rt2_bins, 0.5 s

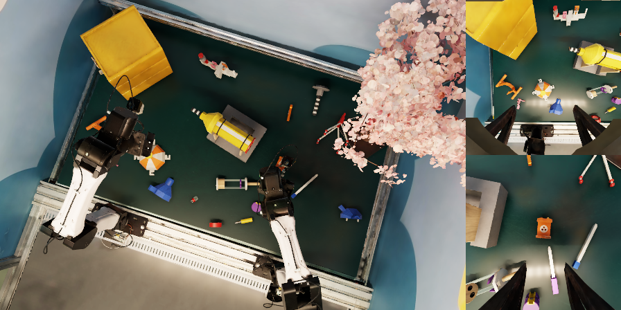R 304 -188 89, 46 -5 -89, -7 -100 2, 56. L 286 264 298, 40 0 -92, 0 -100 0, 91. Camera 173 -67 1404, 12 4 -99, 30 -95 0

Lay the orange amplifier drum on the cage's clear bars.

0 136 130 115 129 126 124 95 128 128 128 128 128 128 0
